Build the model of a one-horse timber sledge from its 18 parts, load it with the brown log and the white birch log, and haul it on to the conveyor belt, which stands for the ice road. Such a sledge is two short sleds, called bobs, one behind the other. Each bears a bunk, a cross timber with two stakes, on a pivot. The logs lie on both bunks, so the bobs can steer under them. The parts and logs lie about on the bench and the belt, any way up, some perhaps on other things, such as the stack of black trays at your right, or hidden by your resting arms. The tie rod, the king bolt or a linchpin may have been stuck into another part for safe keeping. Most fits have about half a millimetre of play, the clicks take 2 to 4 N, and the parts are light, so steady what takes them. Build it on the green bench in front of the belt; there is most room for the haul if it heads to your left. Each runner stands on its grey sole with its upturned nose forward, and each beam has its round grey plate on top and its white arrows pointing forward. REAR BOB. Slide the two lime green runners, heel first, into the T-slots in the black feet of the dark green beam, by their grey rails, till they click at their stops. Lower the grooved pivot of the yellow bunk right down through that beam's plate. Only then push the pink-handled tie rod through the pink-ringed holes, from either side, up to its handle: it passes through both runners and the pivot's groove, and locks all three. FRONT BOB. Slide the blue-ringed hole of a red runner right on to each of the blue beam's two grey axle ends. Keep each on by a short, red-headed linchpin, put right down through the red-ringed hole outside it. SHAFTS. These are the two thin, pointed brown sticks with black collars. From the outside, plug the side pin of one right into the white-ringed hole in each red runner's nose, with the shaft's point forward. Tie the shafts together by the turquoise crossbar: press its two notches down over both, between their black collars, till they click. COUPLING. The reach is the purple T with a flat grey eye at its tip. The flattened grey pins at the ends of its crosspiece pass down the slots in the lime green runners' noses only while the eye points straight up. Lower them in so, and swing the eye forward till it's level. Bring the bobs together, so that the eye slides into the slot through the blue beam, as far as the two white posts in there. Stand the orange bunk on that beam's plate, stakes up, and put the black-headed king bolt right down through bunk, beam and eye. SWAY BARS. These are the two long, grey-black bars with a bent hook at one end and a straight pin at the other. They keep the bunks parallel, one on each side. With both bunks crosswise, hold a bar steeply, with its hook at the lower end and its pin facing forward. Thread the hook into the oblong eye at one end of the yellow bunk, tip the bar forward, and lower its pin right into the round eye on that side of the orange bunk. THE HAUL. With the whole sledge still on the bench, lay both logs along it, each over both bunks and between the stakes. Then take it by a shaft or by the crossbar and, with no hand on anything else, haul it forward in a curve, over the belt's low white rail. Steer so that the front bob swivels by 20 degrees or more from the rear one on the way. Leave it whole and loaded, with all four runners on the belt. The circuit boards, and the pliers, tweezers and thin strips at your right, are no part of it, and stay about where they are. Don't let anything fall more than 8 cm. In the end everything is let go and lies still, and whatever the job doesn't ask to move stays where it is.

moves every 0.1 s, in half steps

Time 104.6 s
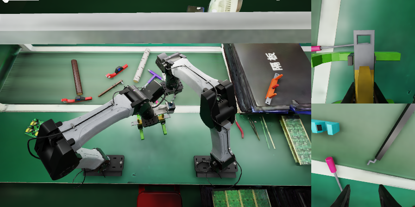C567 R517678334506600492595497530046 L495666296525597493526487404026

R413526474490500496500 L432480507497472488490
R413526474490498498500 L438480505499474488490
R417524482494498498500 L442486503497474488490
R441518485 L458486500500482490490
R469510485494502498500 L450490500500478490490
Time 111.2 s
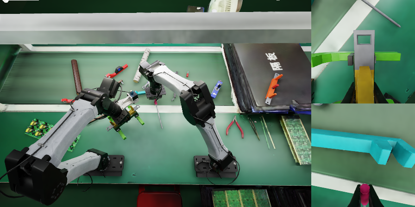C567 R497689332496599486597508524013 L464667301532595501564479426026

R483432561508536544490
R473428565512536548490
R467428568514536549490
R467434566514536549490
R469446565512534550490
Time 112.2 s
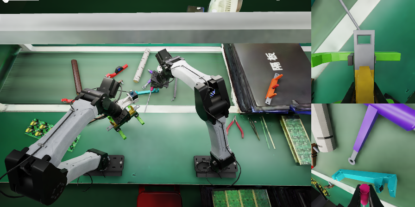C567 R491684352449586503584550481013 L464667301532595502565479427026

R470454579520534553490 L492528544504468498490
R475458571520532547490 L486540549502460498490
R479458563520528543490 L484542549502460498490
R481454557520524537490 L488534545504464498490
R484446547519516529490 L494518536506476498490
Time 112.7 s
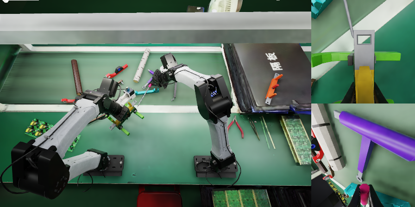C567 R488688359436576515569565467013 L462674308531595508578479441026

R483446531517510523490 L495516528504482498490
R485450517517506517490 L495516520502484500490
R488458505513504513490 L493520514500486500490
R488456503513502513490 L491522512498486500490
R488454505515502513490 L491520512498488500490
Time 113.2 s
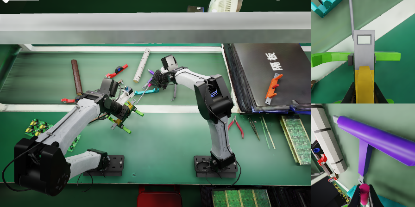C567 R488689360434573518564567463013 L461676310530595510583479448026

R484452501515500513490 L491520512498488500490
R482454499515498511490 L493518512500490500490
R482452505517498511490 L494514510500492500490
R484450509517498511490 L496510508500494500490
R488450511517498511490 L496506508
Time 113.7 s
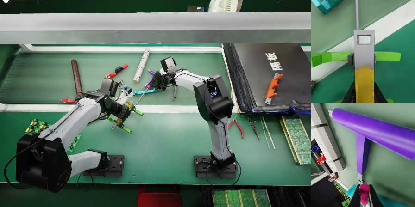C567 R487690358433572518564568463013 L461678311530595510584479451026

R491448512517498511490 L496506506
R490450510514498509490 L496506506
R490450510514498509490 L498504506
R490454510514498509490 L498504504
R494470508510500508490 L498504502
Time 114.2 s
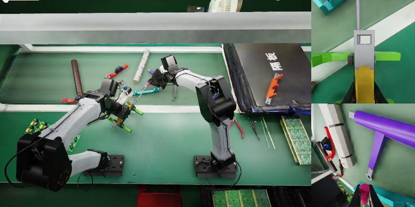C567 R485684359431569522561572467013 L461678311530595511585479452026

R496492504
R500506500
R500508500
R502508498
R502508498
R502508498
R502508498
R502506500
R500506500
R500506500
R500506500
R498506496498498498490
R494508494496496498490
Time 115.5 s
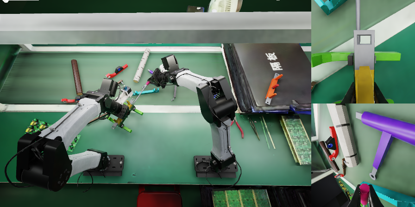C567 R485683360430567523560573468013 L460679311530595511585479452026

R494508494
R494508494
R494506498
R494504500
R496504500
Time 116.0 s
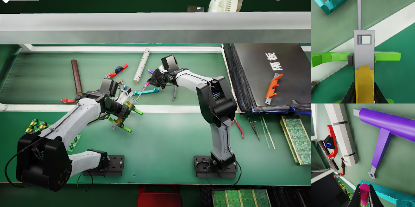C567 R485683359430568522560573467013 L460679311530595511585479452026

R496504502
R496504500
R496502500
hold
hold
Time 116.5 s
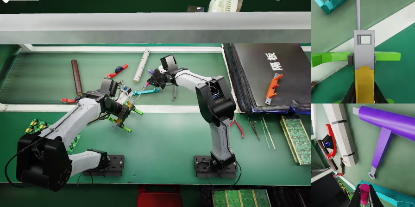C567 R484684359430568520561572468013 L460679311530595511585479452026

hold
hold
hold
R500502500
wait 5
R498504498
R498508496
R496508492
R496506490
R497508488
R501508488
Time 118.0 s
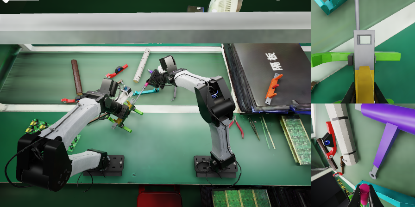C567 R483684358429568520561573469013 L460679311530595511585479452026

R504502492
R504498494
R502492496
R502490496
R500490496
R500490496502504500490
R500492494
R500496492
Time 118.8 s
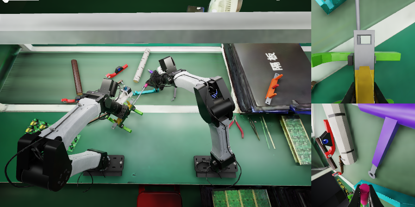C567 R482685357429568519561573469013 L460679311529595510585479453026

R500496490
R499494488 L502498504
R500490490 L504496506
R502488494 L506496508
R502484496 L506494510
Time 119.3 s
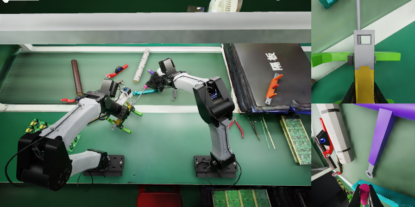C567 R482686356429568519561572467013 L460680310528596509586479453026

R502482496 L506494510506500498490
R502482496 L506494510506500498490
R502482496 L506494510506500498490
R502484498 L504494508
R502490500 L502496506
R504496504
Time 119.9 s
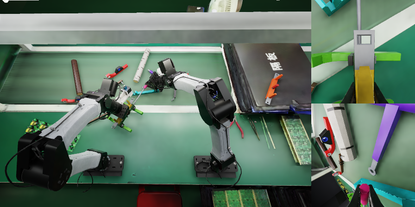C567 R482684355430568521561573468013 L460679312529595512586479453026

R504498502 L498498496
R504500502 L498498494
L498498494
L498498496
L498500496
L498502496
L498502494
L498502496
L498502496
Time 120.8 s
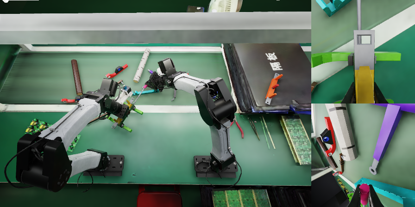C567 R482684355429568521561573469013 L460679312530595512586479453026

L498502496
hold
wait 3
R496508498492496502490
R494512496488494507490
R490518500486494509490
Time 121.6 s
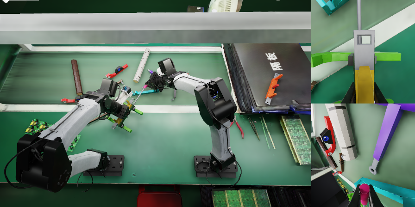C567 R481684355429568520561573469013 L460679312530595512586479453026

R486524507486494509490
R482522495486496509490
R479516485490498506490
R477510473492498504490
R479508469492500504490
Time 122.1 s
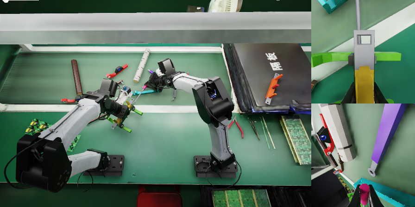C567 R480686354427566517559574467013 L460679311529595511586480453026

R474506463494500502490
R476500465 L502498508
R479494473 L505496512
R483490477502502498490 L507494516506502496490
R487488479504504496490 L507494516506502496490
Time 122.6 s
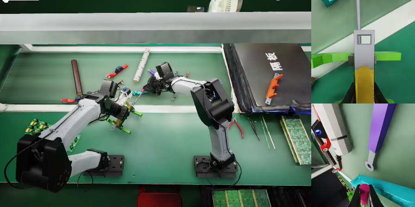C567 R478687349427566517559573466013 L459680310528596509586480454026

R487482475506502496490 L507494514504502496490
R489480474508502496490 L507496512
R493486482506502496490 L504496506
R496490490 L502496504
R496494496
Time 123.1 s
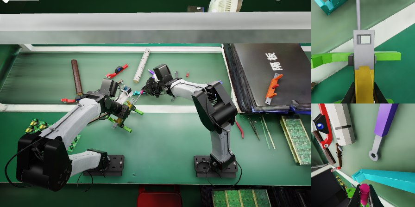C567 R477684346429567520561573469013 L460679312530595511585479453026

R496496496
R496498494 L498500496
R496498494 L498500496
R496498494 L498500496
R496500496 L498500496
L498500496
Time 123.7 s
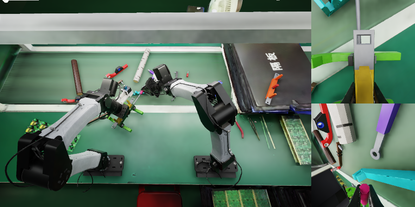C567 R476684346429567520561573469013 L460679312530595511585479452026

L498500496
L500500496
L500500496
hold
R500506500492500504490
R498510498486498509490
R492514496486498509490
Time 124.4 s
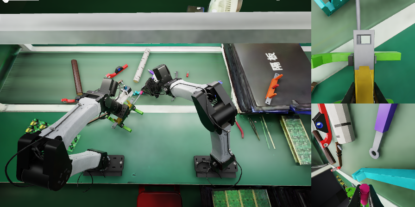C567 R476684345429568519560573467013 L460679312530595511585479452026

R488518495486498509490 L500502496
R481516485488496509490 L500504494
R481512479490498506490 L500504496
R477510473492498506490
R475508467494498506490
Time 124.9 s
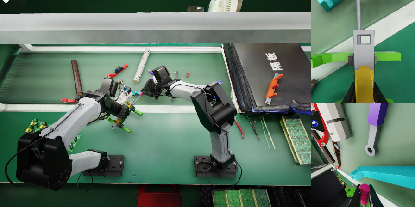C567 R475686343428568517559572464013 L460679311528596509586479453026

R477502473496498506490 L502500504
R479498477502498502490 L506500508506500496490
R483494479506500500490 L506498510506500496490
R485492485 L506496510506500496490
R487490485 L506494510504500496490
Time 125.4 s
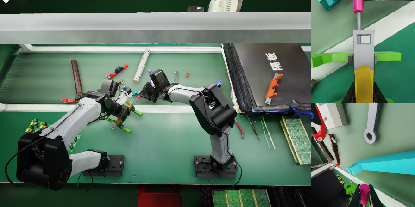C567 R473686339429568518559572464013 L460679311528595510586479453026

R491490488506500500490 L504496506
R491490484506500500490 L504496502
R491492484
R492494490
R496498498
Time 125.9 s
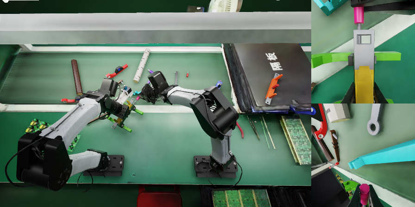C567 R472685337429568520560572466013 L461679312530595511585479452026

hold
hold
R496498500
R496498500
hold
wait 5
